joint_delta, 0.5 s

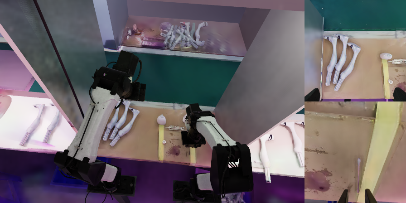R joints 10 79 46 -59 0 3, 196 -153 47, -4 0 -100, 11 -99 0, 24. L joints -15 78 99 -83 -7 -13, 284 137 304, 48 0 -88, 0 -100 0, 95. Camera -158 19 902, 57 3 -82, 9 -100 3

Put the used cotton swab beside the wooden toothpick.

R508483494505502513501
